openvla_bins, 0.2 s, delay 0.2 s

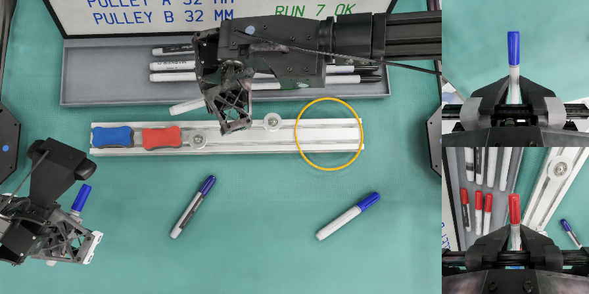R -8 -84 606, -10 14 99, 31 95 -10, 13. L -250 130 588, -1 19 98, 92 38 -6, 13. Camera 681, -1 -20 -98

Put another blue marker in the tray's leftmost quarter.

119 122 148 129 132 147 0 128 128 128 128 128 128 0
